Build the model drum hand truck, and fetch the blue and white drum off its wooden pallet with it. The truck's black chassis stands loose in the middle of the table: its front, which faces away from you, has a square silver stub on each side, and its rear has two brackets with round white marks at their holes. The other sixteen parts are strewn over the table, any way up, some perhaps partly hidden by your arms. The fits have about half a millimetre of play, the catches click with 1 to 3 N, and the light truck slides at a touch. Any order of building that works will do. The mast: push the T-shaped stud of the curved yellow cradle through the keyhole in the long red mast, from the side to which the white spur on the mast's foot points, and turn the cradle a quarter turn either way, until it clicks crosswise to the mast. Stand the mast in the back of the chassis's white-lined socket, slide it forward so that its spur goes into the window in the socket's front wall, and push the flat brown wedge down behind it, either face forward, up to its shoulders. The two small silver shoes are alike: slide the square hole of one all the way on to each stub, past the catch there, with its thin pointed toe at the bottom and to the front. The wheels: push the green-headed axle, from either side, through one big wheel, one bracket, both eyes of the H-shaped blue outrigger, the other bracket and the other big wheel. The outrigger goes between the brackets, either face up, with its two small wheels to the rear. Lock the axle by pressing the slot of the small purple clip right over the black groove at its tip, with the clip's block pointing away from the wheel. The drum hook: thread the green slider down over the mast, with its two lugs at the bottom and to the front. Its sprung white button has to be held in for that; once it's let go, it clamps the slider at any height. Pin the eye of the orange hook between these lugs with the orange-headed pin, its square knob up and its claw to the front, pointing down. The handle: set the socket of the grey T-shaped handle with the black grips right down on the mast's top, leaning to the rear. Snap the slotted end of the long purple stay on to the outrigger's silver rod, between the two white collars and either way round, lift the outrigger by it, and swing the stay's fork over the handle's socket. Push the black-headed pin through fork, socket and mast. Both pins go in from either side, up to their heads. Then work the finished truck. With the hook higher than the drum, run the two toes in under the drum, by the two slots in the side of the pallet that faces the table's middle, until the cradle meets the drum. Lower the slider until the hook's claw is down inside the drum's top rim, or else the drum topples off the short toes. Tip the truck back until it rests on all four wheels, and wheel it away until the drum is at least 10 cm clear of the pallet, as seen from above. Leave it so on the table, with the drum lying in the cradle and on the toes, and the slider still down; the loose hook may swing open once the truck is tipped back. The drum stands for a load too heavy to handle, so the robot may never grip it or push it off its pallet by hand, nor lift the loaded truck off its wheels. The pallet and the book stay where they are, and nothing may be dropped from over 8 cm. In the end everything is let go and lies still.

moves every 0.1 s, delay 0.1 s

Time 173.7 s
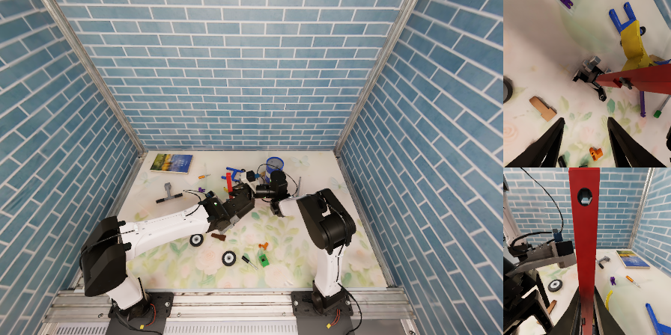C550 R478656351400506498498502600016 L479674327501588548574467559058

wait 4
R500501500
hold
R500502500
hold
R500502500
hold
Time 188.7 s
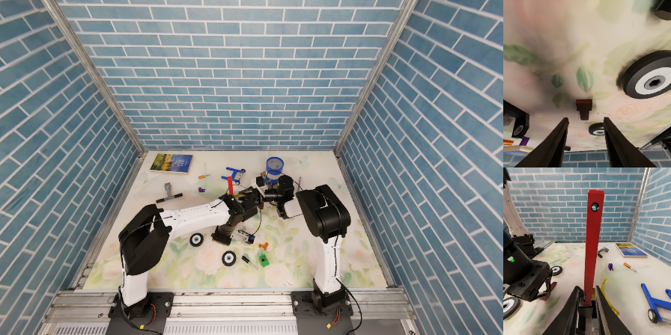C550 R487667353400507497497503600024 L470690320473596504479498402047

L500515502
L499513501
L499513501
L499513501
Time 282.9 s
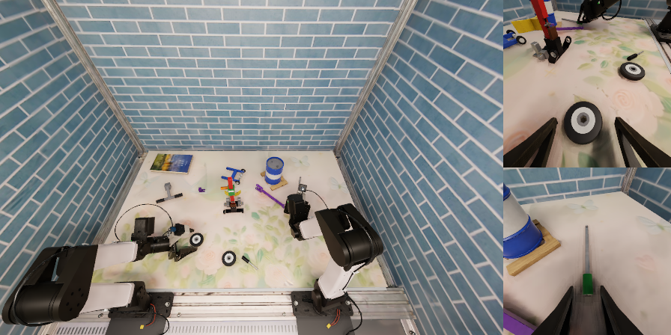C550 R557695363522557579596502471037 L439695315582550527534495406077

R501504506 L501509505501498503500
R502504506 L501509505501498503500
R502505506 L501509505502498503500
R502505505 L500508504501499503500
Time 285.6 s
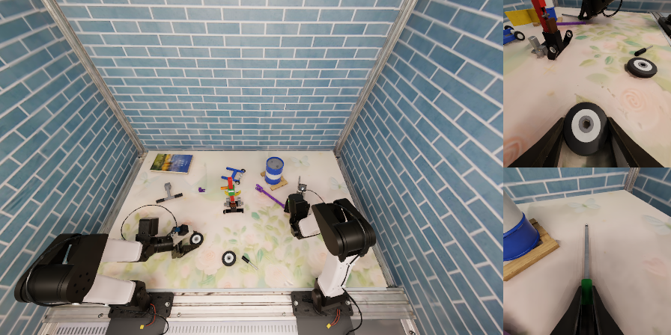C550 R557696365521557579596503473014 L440698316580552529536496407055

R494469495500498499490 L501475506498498498490
R489457493502495499490 L503470513496497496490
R485453491503493499490 L504469517494496494490
R483462490502493498490 L504475515492496494490
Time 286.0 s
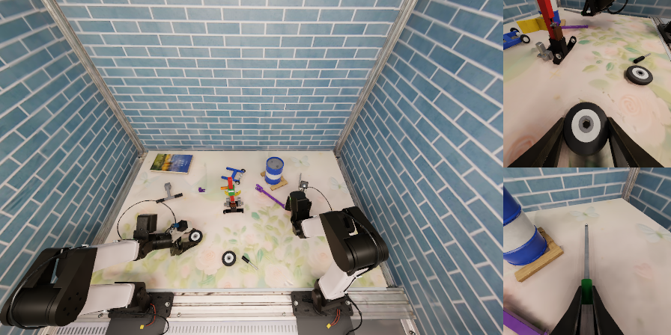C550 R556685365519554582597504475014 L440692319580552529538493408055

R482466487500492498490 L504476515491496493490
R482467485500491497490 L505474517491496492490
R482463485501491497490 L505472519491496492490
R480459486502490497490 L506471519491496491490
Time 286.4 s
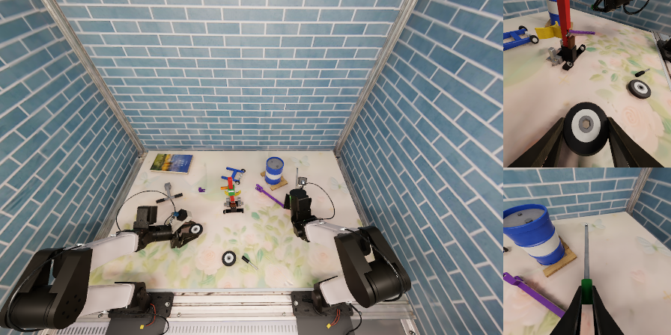C550 R551674361513551585599503483014 L440686324580552529543482412055

R479459486502490497490 L507472517489496490490
R479458488502490497490 L507473515489496490490
R479456488503490498490 L508471515489496489490
R480455487503490498490 L508468515490497489490
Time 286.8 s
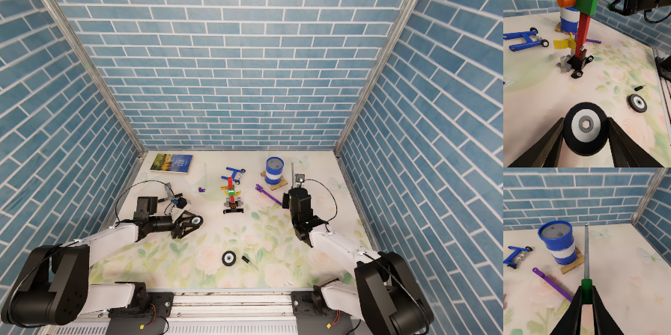C550 R545662358506548587600501493014 L441681329581551528548470418055

R481456487503490498490 L508468515490497489490
R480455486503490497490 L508467514490497489490
R480455486503490497490 L509467513490497489490
R481456485503490497490 L509467512490498489490
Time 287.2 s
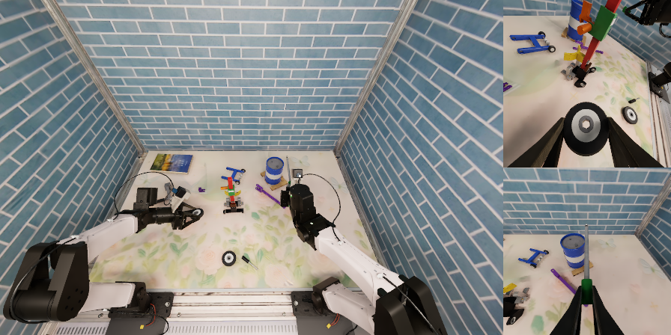C550 R539648355497545590600499504015 L442674335583549527551457425055

R479450483504489498490 L509463514488497488490
R476444481505488498490 L509459516486496487490
R469447477506487498490 L509456516485496487490
R466454474506486498490 L510454515484496486490
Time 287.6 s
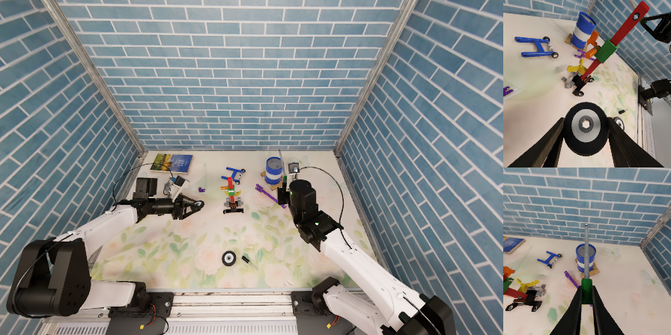C550 R529633350486539591599497517015 L444664340585546527551443436055

R464476473505487498490 L510457512484496487490
R466490474505490498490 L509460509485497487490
R471496478506493499490 L508466506487498489490
R473500479506494500490 L508467505488498489490
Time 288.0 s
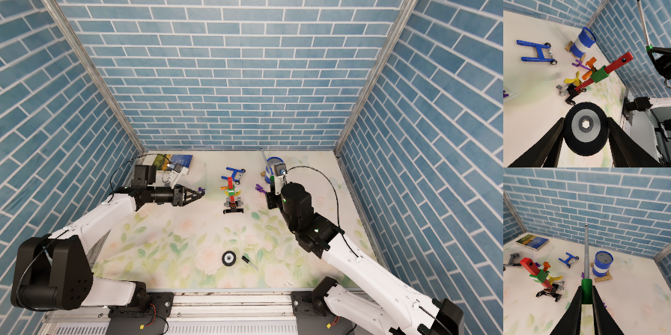C550 R517631343474538589595494530015 L445656344586544525550432447055

R473500480507494502490 L508466505489498490490
R471498481508494503490 L508465505490498490490
R468498481509493504490 L507463506490498490490
R467499481509494504490 L507463505490499490490
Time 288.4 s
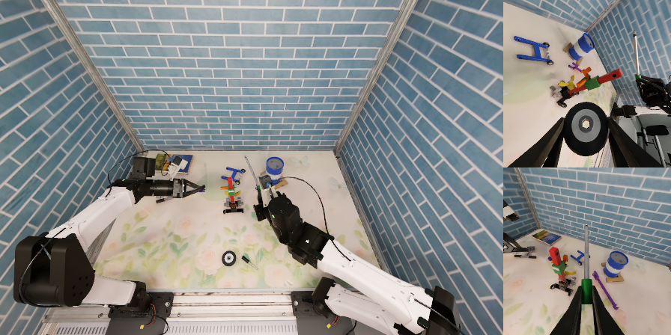C550 R505635336464534587591491541015 L447648346588542524548422460055

R468498482508494504490 L507464504490499490490
R468497482508494504490 L508464503489499490490
R468496482508494505490 L508463501489499490490
R468497482508494505490 L507464501489499490490
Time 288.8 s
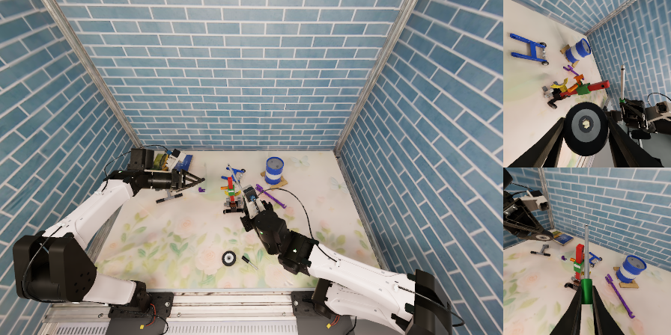C550 R493638329456530584586489549015 L448640347589539523545415472055

R472497484507494505490 L506466500491499490490
R477495487507496505490 L506471500492500491490
R482492489506497505490 L506474499494501492490
R486492491505498505490 L506476500496501493490
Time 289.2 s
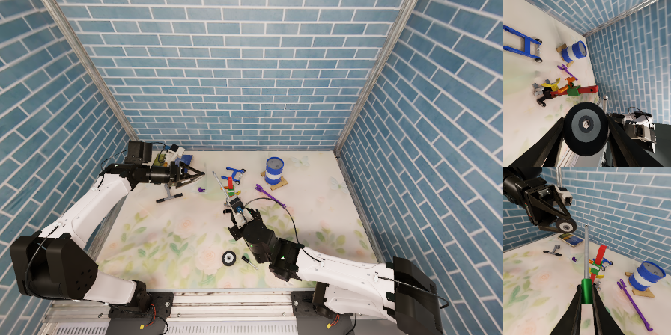C550 R485640325450526582583488554015 L449635348590538522542411482055

R489493492504498504490 L505477499498502493490
R493494494504499504490 L504479499499502494490
R493495494503499503490 L504480499500502494490
R494496494503499503490 L504480499501502494490
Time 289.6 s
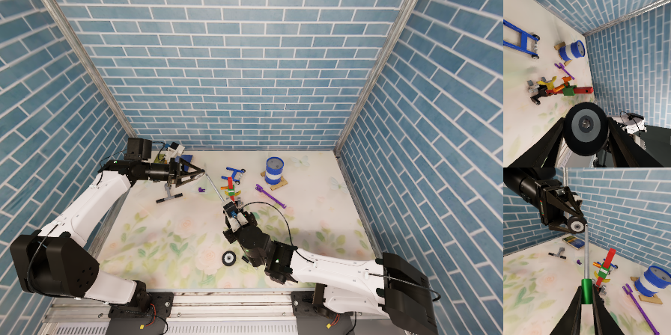C550 R482640324447523582582488556015 L449633348590537522540409487055

R494496494502499503490 L504480499501502494490
R494496493502499503490 L504479499502502494490
R495496494502499502490 L504479499502502495490
R497496495502499502490 L504482499503503495490
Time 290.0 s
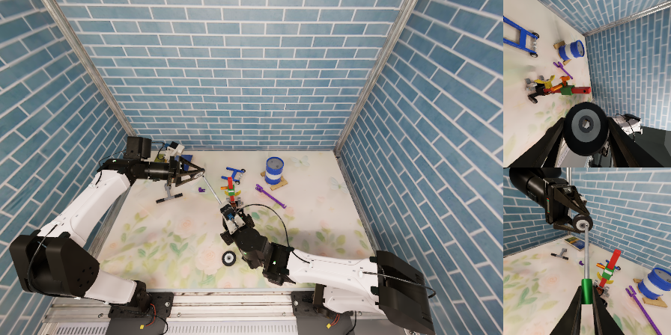C550 R479641322446522581581487558015 L450631348591537521539408491055

R499495497 L504483499504503495490
R500495497 L504485499504503495490
R501496497 L504485499504503496490
R501497497 L504485499505503496490
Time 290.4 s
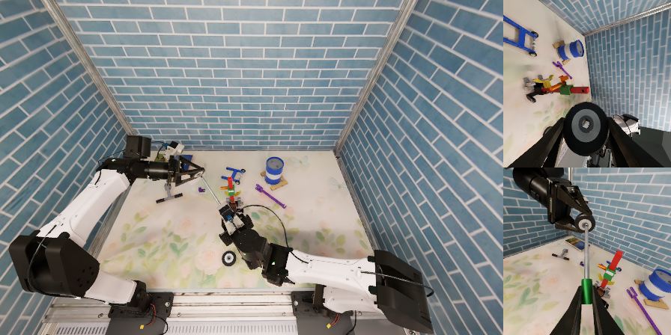C550 R479640322445521581581487558015 L450630348591536521538408491055

R501497497 L503486500505503496490
R501496498 L502490500504502497490
R501496499 L501493501503501498490
R501496500 L500496502
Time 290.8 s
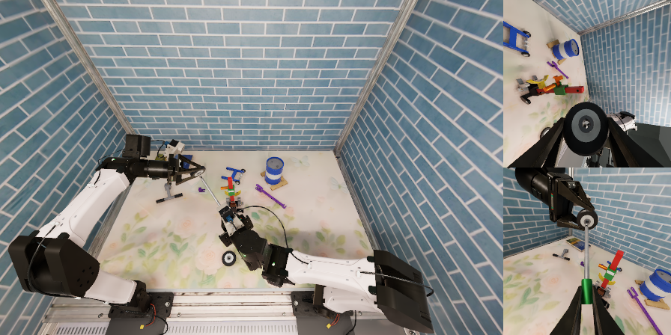C550 R479640322445521581581487558015 L451628348593532520535407488055

R501497500 L499497501
R501497499
R501498499
R501498500
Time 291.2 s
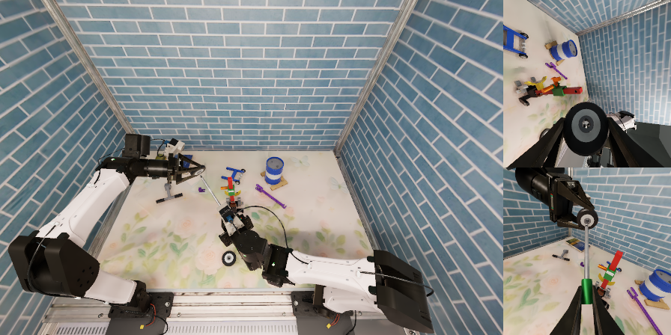C550 R479640322445520581581488558015 L451628348593532520535407487055

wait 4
L499500500
L498499501501499501490
L497499501
L497498501502500502490
L497498500
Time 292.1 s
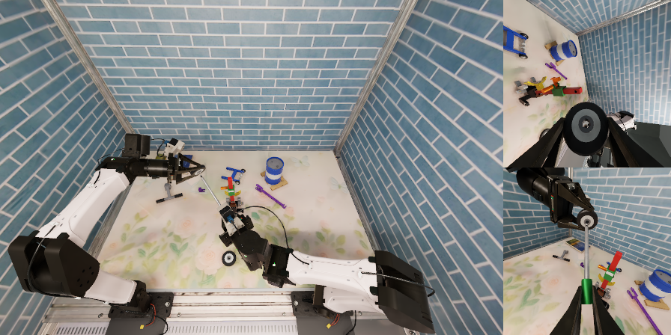C550 R479640322445520581581488558015 L451627348593532520535407486055

L497500499
L498505498
L499506497
L500506497
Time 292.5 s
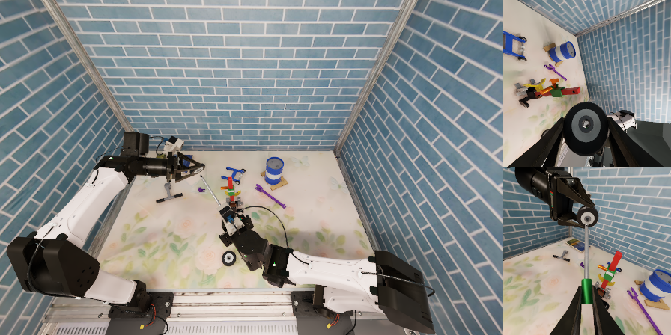C550 R479640322445520581581488558015 L451626348593532520535408484055

L500506497
L500507497
L499506497
L499507497
L499507497
L499507497
L498505499
L499503500
L499502501
